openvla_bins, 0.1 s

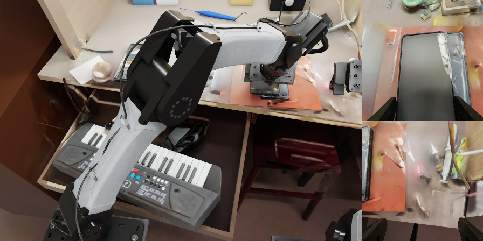R 405 -81 598, 14 8 99, 99 7 -14, 91. L 230 -130 700, 13 -3 99, 99 8 -12, 73. Camera 560, -8 -58 -81

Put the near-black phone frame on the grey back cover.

128 128 128 128 128 128 254 132 128 129 128 129 128 173
